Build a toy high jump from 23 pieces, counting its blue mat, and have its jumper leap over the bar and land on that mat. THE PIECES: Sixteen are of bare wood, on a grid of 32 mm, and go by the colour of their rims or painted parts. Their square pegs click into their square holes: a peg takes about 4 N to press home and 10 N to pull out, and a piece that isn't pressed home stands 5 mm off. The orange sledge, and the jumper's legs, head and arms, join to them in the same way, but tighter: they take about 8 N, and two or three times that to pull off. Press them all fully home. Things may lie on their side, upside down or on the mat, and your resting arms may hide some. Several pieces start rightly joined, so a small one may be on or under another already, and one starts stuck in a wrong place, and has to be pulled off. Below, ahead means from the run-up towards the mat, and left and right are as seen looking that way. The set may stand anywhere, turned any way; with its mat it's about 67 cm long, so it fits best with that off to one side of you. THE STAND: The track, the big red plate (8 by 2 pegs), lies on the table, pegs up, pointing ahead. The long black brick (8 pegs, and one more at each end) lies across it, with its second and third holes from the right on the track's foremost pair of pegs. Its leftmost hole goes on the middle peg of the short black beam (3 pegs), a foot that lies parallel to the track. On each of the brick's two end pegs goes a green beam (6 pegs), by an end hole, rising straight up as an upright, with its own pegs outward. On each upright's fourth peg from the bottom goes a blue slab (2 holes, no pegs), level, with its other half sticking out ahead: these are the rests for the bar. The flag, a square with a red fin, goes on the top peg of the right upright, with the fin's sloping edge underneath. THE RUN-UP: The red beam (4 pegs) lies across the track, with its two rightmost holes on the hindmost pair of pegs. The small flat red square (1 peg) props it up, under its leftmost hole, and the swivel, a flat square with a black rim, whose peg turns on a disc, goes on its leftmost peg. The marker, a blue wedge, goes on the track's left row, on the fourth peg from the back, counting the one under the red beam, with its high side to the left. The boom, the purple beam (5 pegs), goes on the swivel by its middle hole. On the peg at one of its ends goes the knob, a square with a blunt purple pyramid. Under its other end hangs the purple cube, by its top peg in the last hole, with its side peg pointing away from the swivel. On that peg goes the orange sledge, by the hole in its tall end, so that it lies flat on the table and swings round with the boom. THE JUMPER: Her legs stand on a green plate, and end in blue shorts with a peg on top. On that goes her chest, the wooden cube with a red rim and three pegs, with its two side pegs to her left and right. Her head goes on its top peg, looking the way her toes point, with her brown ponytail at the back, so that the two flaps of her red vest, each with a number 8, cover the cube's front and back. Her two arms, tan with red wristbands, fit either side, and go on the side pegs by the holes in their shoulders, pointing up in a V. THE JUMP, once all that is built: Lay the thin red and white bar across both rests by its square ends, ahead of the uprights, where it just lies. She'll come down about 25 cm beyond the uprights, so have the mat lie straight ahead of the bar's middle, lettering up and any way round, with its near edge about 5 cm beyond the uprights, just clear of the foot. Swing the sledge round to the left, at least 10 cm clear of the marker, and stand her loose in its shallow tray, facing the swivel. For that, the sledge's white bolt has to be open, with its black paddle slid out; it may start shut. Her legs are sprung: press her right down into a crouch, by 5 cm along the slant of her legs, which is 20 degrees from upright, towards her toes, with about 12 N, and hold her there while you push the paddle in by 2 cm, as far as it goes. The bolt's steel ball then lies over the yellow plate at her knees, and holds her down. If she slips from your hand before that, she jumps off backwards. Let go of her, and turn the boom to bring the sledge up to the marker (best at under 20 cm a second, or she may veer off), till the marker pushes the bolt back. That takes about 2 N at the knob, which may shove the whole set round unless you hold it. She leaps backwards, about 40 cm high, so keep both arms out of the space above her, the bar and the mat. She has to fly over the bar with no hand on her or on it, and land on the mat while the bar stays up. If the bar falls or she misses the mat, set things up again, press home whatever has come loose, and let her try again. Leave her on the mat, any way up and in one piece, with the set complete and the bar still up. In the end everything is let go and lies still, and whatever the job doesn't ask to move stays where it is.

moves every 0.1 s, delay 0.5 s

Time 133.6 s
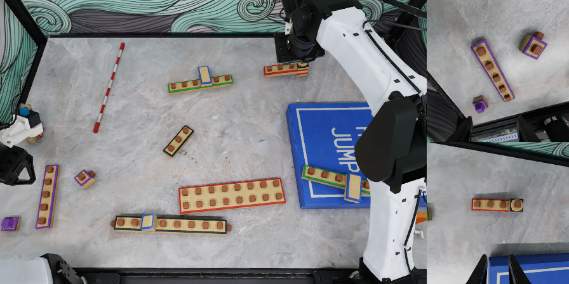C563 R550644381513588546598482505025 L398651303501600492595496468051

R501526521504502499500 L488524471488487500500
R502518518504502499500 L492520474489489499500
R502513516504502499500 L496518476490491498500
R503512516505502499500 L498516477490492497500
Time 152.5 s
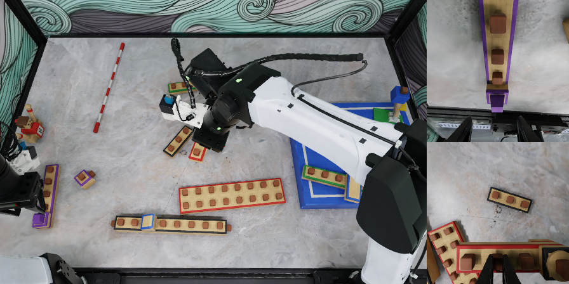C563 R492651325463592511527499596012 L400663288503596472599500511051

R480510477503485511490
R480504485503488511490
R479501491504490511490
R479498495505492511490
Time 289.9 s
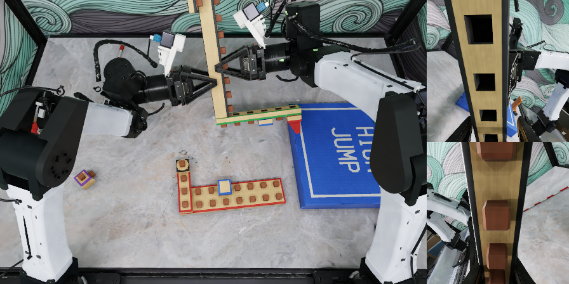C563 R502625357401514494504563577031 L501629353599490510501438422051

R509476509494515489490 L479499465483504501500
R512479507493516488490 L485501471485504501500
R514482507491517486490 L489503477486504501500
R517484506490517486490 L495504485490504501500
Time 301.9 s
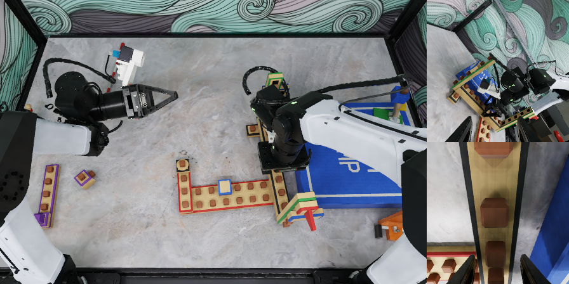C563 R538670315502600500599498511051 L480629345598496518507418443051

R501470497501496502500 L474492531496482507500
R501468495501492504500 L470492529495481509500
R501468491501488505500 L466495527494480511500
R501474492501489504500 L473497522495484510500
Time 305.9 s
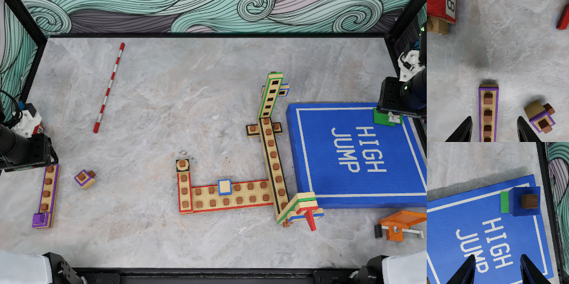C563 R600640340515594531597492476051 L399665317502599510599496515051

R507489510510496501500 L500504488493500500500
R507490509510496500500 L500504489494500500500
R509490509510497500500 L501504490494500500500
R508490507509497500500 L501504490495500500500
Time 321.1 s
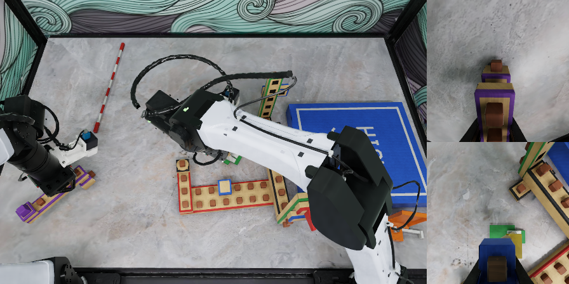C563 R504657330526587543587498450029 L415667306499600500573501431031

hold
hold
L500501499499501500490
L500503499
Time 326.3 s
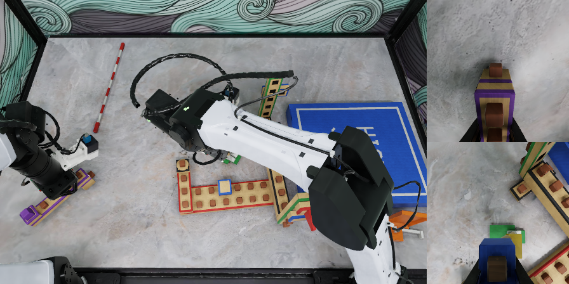C563 R503657330526587543587499450029 L415671305501600501573500432031

L499497500
L500497501
L500499501
L500501501
L500501501
L500500501
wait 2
R500500500500500499521
R500500500500500499521
R500500500500500499517
hold
R501503500
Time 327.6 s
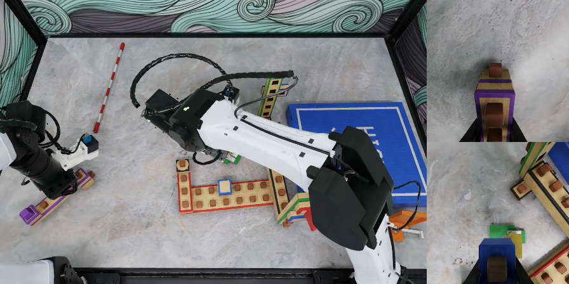C563 R503657330526587543587499450029 L415671305501600501573500432031

R501502500
R500499499
R499496497
R496488493
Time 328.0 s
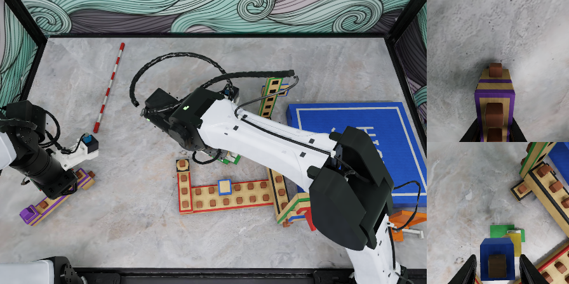C563 R503656330525587543587499450049 L415671305501600500573500432031

R495481489
R496472488
R498468488
R504463492
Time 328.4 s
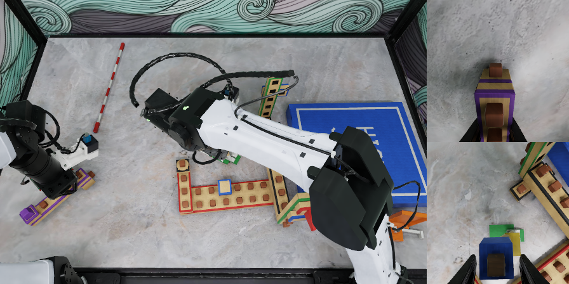C563 R503656330526587543587499450049 L415671305501600500573500432031

R509462495498502497500
R522470500496502495500
R532479505493501493500
R543494509490500491533
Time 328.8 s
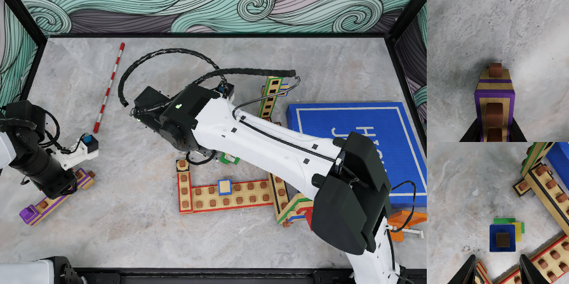C563 R500649327524587544588501452049 L415671305501600500573500432031

R549496514490500492533
R538498510492499494519
R537496506492497496500
R539496505491496496500
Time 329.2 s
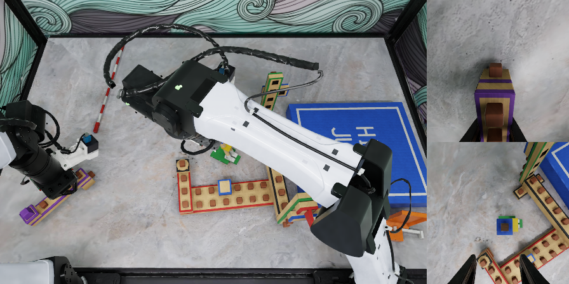C563 R499635327522587545587503452049 L415671305501600500573499432031

R532498503491496497500
R537498505491497498500
R540499504491496498500
R533500501492496498500
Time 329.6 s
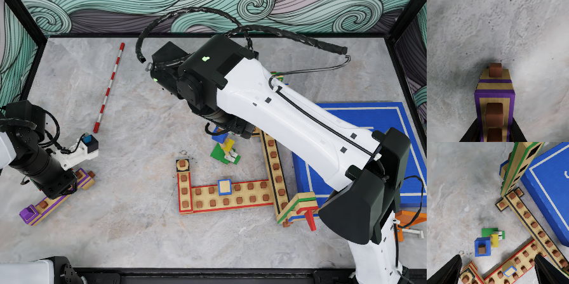C563 R512633332529588538586494449081 L415671305501600500573499432031

R535497502492496499500
R537498502492496499500
R531501499492496499500
R536500498491496500500
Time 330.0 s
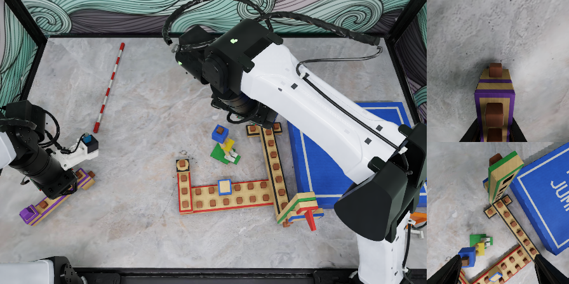C563 R522631334531589533586488451081 L415671305501600500573499432031

R538499497491496500500
R531501495492496500500
R535500494492496501500
R537501492491495501500
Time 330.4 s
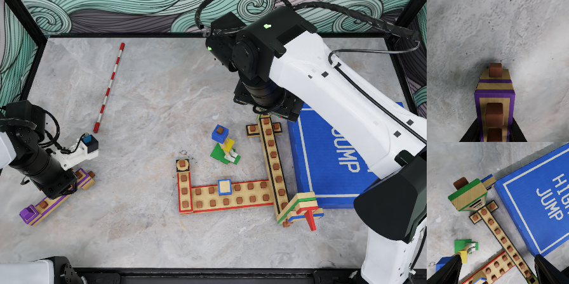C563 R533630335533590528587483453081 L415671305501600500573499432031

R530502492492495501500
R533501492492496502500
R535502489491495502500
R528503489492495502500
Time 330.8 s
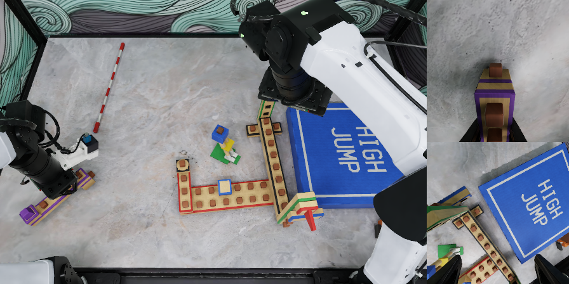C563 R545629336533592523587480455081 L415671305501600500573499432031

R532502487492495503500
R534502485492495504500
R527503486493495504500
R530503484493495504500
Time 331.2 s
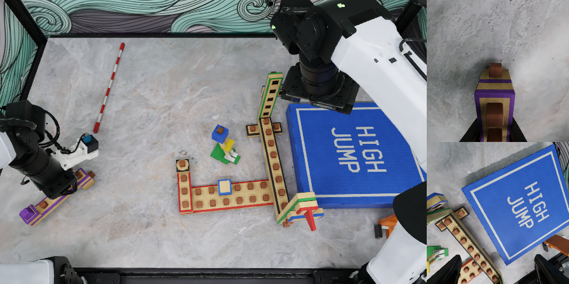C563 R556628334533593517588477458081 L415671305501600500573499432031

R531504482492494504500
R524505484493494504500
R527505481493495505500
R528505478493494506500
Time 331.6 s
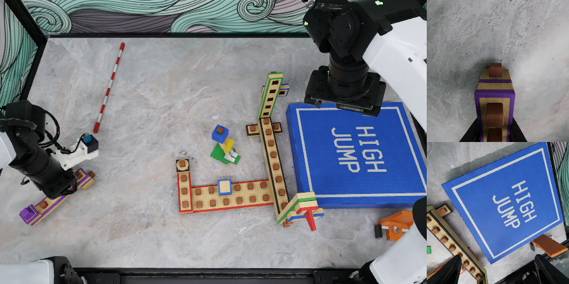C563 R567627331531594512589476461081 L415671305501600500573499432031

R522506480494494505500
R524505478495494506500
R525506475494493507500
R519507478495494506500
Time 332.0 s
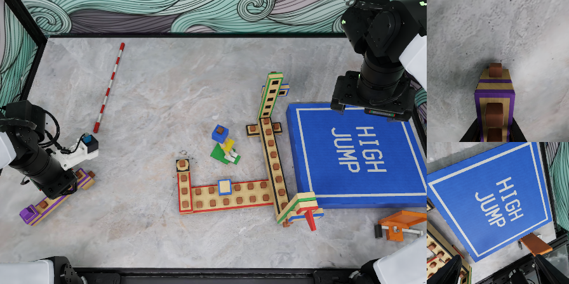C563 R577627327529595507590475464081 L415671305501600500573499432031

R521507476495494507500
R520508472495493508500
R515509476496493507500
R516508473497493508500
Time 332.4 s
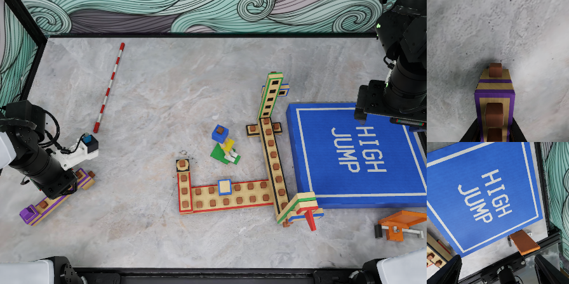C563 R586627320526597503592476468081 L415671305501600500573499432031

R514509470497492509500
R510510475497493508500
R511510472498493508500
R509512469499491509500
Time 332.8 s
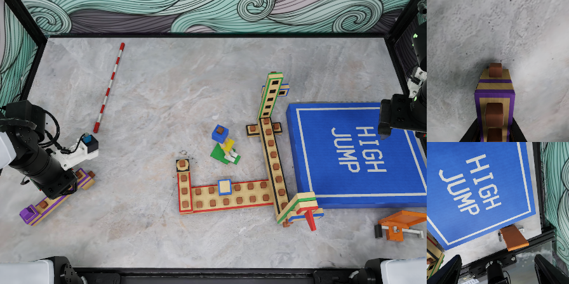C563 R594627312522598500593479471081 L415671305501600500573499432031

R506512473499492509500
R506512471501492509500
R503514470501490510500
R501514475501492509500
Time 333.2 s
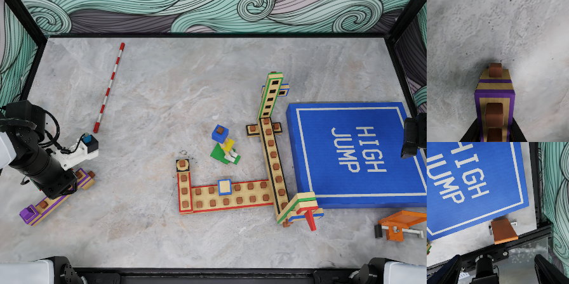C563 R601628303517598498595483474081 L415671305501600500573499432031

R500519479502492508500
R498525482503491508500
R498537487503493508500
R499539495504494506500
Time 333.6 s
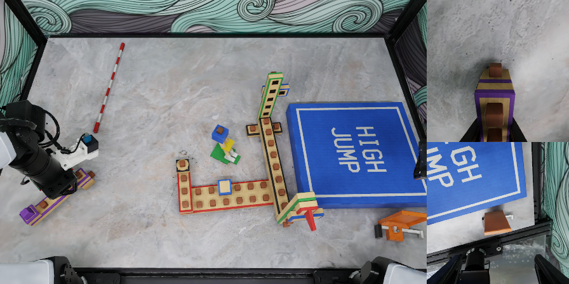C563 R605630293512599497597488479081 L415671305501600500573499432031

R499534505504495504500
R499530509505496503500
R500526509505497502500
R499524508505498502500
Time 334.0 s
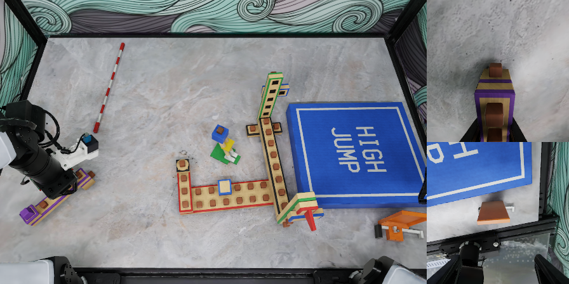C563 R606635283506600496598493482081 L415671305501600500573499432031

R499521507504499502500
R499517506505499502500
R498515505504500502500
R497514504504500503500
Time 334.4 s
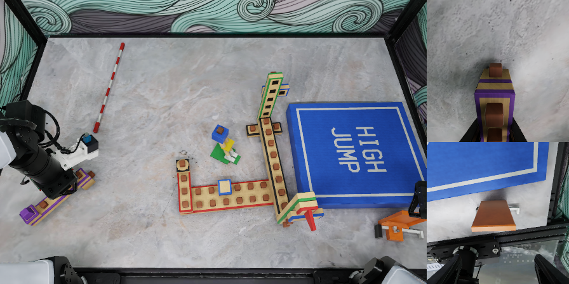C563 R606645281504600496599496486081 L415671305501600500573499432031

R497514504503500503500
R496515503503500503500
R496514503503500503500
R496511503503500503500
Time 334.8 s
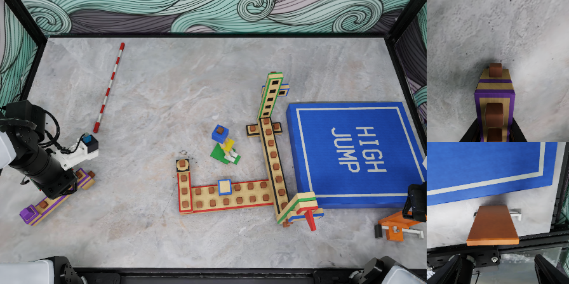C563 R606650282504600497599495487081 L415671305501600500573499432031

R497508503503500503500
R496507503503500503500
R496507502502500504500
R495507502502500504500
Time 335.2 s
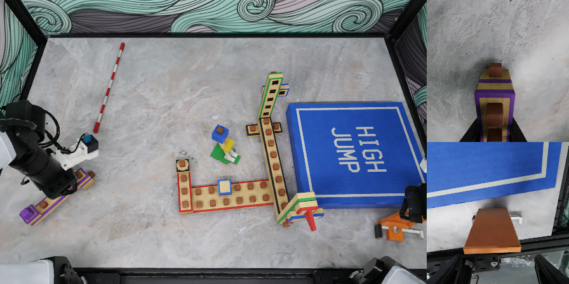C563 R606652282505600497599495487081 L415671305501600500573499432031

R495507502502500504500
R496506501502499503500
R497503501
R499501501
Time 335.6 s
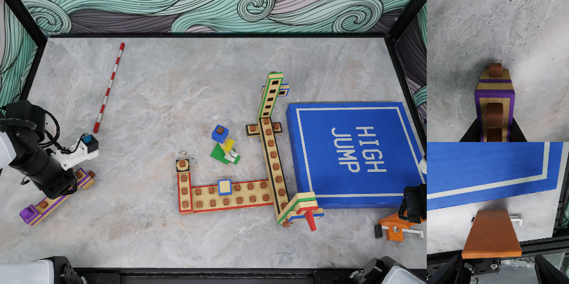C563 R606653282505600498599495487081 L415671305501600500573499432031

hold
hold
hold
hold
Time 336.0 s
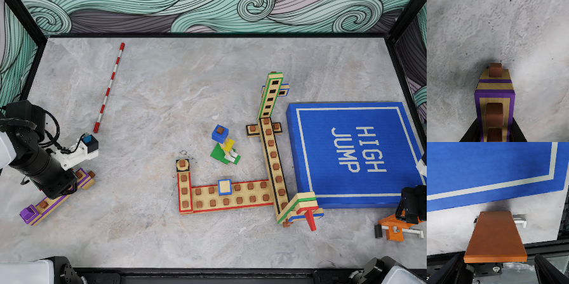C563 R605655282503600499599497487081 L415671305501600500573499432031

R500506499
R500513499
R500518500
R502518502
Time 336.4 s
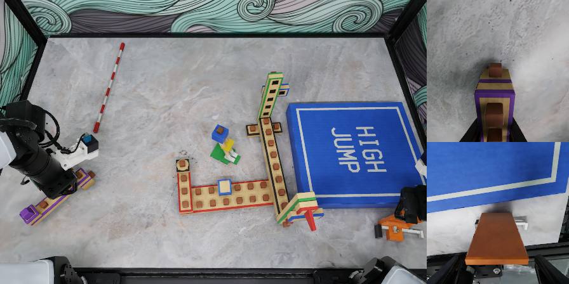C563 R605655283502600500599498488081 L415671305501600500573499432031

R503514503
R504512504
R503511503
R503511502
R502510502
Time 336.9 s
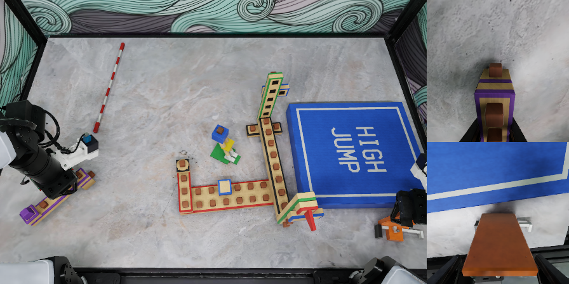C563 R604659282501600500599499488081 L415671305501600500573499432031

R502510502
R501510501
R501509501
R501506501
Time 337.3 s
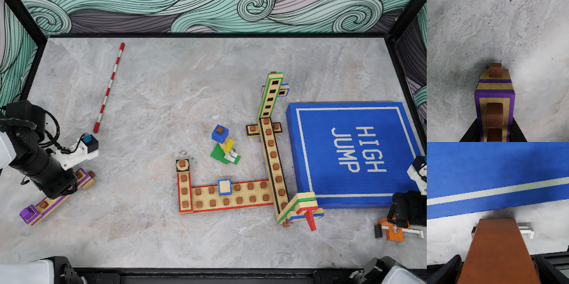C563 R605662282502600501599498487081 L415671305501600500573499432031

R501504501
R501503500
R500503500
R500502499
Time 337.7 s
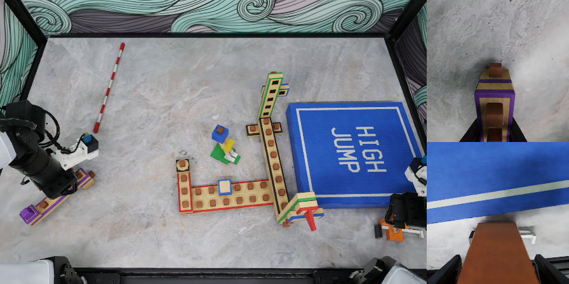C563 R605665282502600501599498487081 L415671305501600500573499432031

hold
hold
hold
R500500500499500500466
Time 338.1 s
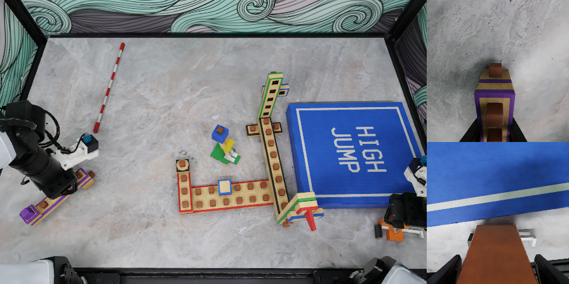C563 R605666283502600501599498487081 L415671305501600500573499432031

R500500500499500500466
R500500500499500500480
R501500499500501500487
R501500499500501500487
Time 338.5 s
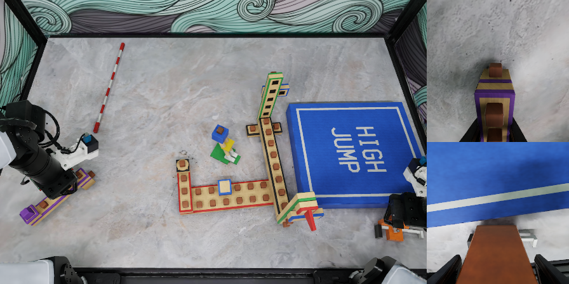C563 R605666283502600501599498487081 L415671305501600500573499432031

R500500500500500500487
hold
hold
hold
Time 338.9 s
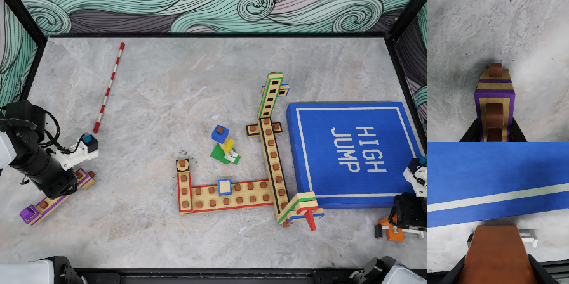C563 R605666283502600500599498487062 L415671305501600500573499432031

hold
R500496500 L504498501499500503490
R500492500 L507496502498501505490
R500483500 L514491505498502512490
R500473500 L521485507499503516490
R503463502499497497490 L526478508501503521490
R504457501498494496490 L524472508504502524490
R504455499495488493490 L522466509508500526490
R503454497493482492490 L521464509512500526490
R500455498492481492490 L521462507515499525490
R499457498492482493490 L521461506519500523490
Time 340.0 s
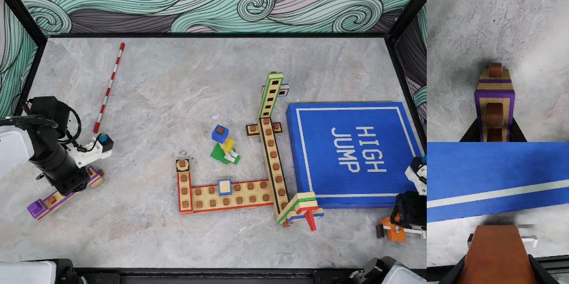C563 R605663283501600499599499487062 L422669307492600500567505426031

R491464506496488498490 L521460506522500520490
R483471512500494503490 L522460506524501518490
R484481510501498504490 L511467506520499514490
R478484515505504508490 L511469506520499511490
